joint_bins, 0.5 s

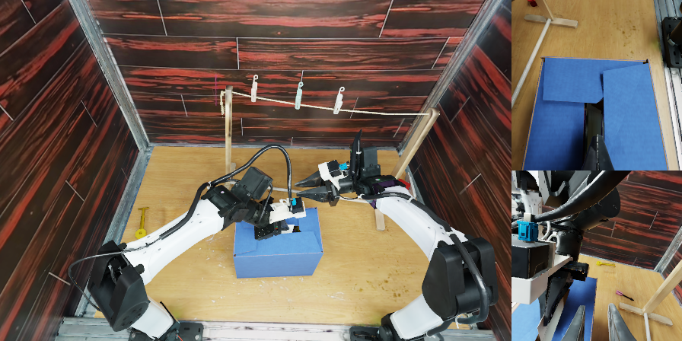R joints 17 93 72 -16 -81 -47, 313 -54 300, -14 99 -8, 98 15 16, 24. L joints -41 89 76 -42 28 36, 243 -17 215, 6 -69 -72, -100 -6 -3, 1. Camera -101 53 893, 63 2 -78, 3 -100 0

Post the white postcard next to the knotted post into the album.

128 128 128 128 128 128 68 127 130 131 125 127 128 46
